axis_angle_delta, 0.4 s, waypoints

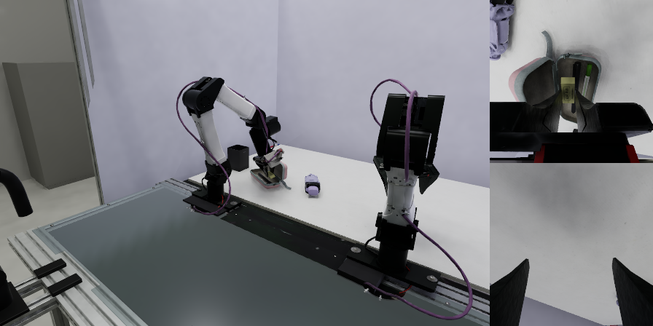R 214 -263 134, 40 21 -89, -66 74 -13, 93. L 241 236 52, 15 -36 -92, -85 43 -30, 20. Camera -708 -440 511, 72 61 -34, 65 -76 0

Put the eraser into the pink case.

right position: 0.0 0.0 0.0
left position: -0.8 0.1 -1.7; rotation: 0.19 0.95 0.25 2.2; gripper: 0.0
